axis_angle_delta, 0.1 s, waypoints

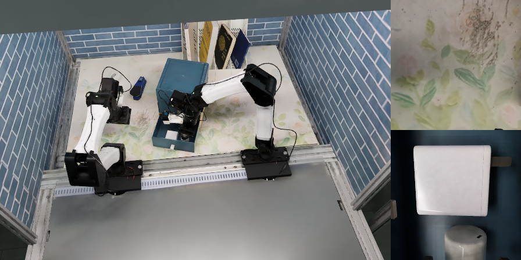R 133 18 56, 6 23 -97, 96 -29 0, 50. L 158 277 154, 43 -8 -90, -19 -98 0, 59. Camera -696 67 1150, 61 -7 -79, -11 -99 0

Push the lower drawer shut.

right position: -1.0 -0.9 6.6; rotation: 0.99 -0.15 0.02 0.4; gripper: 5.0
left position: 0.1 0.0 0.0; rotation: -0.43 -0.21 0.88 0.7; gripper: 6.0
